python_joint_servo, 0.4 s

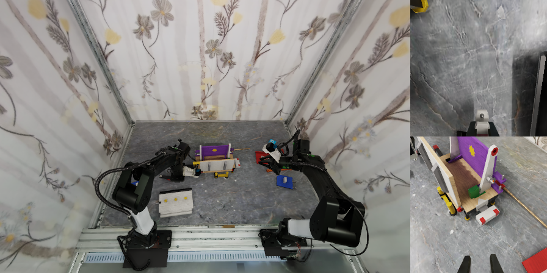R joints -12 77 55 -43 -51 -60, 307 -233 175, 40 71 -57, 87 -49 0, 18. L joints -23 100 65 -55 1 66, 277 186 43, -1 0 -100, -100 0 1, 11. Camera -127 63 893, 64 -2 -77, -1 -100 1
right.servo_j([-0.204, 1.350, 0.960, -0.749, -0.891, -1.054])
right.gripper.move(0.018)
left.servo_j([-0.401, 1.753, 1.132, -0.951, 0.021, 1.151])
left.gripper.move(0.011)

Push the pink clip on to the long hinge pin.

right.gripper.move(0.017)
left.servo_j([-0.404, 1.725, 1.148, -0.974, 0.019, 1.148])
left.gripper.move(0.000)
